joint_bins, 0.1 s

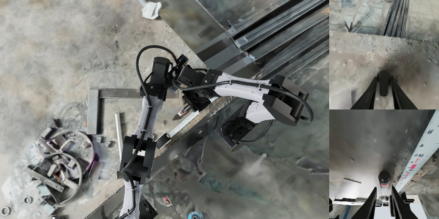R joints 22 80 38 -40 -19 114, 191 -161 24, 0 36 -93, -100 0 0, 29. L joints -53 142 109 -21 22 23, 320 -218 14, 6 -67 -74, -99 -11 3, 28. Camera 91 57 1210, 13 -12 -99, -66 -76 0

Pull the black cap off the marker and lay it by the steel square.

128 126 128 128 128 128 80 128 127 127 129 128 128 79
